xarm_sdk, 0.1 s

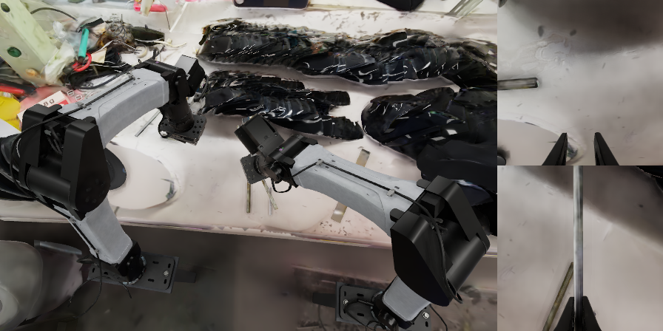R 291 33 76, 33 25 -91, 51 -86 -5, 9. L 338 223 79, 0 1 -100, -14 -99 -1, 27. Camera -1 3 733, 40 7 -91, 15 -99 -1
right.set_servo_cartesian([291.2, 32.6, 75.5, -176.8, -24.3, 29.4])
right.set_gripper_position(79)
left.set_servo_cartesian([337.8, 223.3, 78.7, -179.5, -0.2, -8.3])
left.set_gripper_position(245)

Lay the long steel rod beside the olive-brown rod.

right.set_servo_cartesian([292.1, 59.2, 61.6, -179.7, -22.7, 19.0])
right.set_gripper_position(0)
left.set_servo_cartesian([358.5, 260.9, 84.7, -179.9, -0.7, -14.2])
left.set_gripper_position(252)
